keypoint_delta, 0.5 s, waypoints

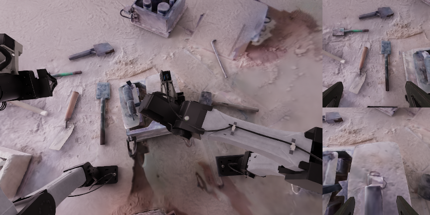R 16 568 202, -12 76 64, 98 0 18, 61. L -348 425 194, -4 87 49, 99 -1 10, 92. Camera 773, 0 96 28, 100 0 0

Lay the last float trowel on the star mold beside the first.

R561433487475476509483493513 L500500500500499500500499500
